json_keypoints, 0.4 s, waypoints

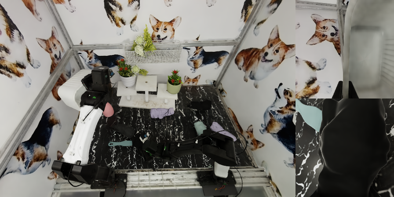R 159 103 23, 32 52 -79, 58 -77 -27, 48. L 368 375 455, 66 73 -20, -10 -18 -98, 6. Camera -125 72 885, 64 0 -76, -3 -100 -2
{"right": {"points": [120.7, 40.2, 118.4, 139.1, 128.7, 32.5, 178.4, 76.3, 13.9]}, "left": {"points": [289.1, 288.3, 478.8, 366.9, 372.9, 441.9, 369.4, 377.7, 467.5]}}

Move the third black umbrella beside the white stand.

{"right": {"points": [126.9, 40.4, 163.1, 146.0, 125.2, 74.9, 181.6, 78.1, 58.6]}, "left": {"points": [289.1, 288.3, 478.8, 367.2, 373.5, 444.9, 369.1, 377.1, 464.5]}}
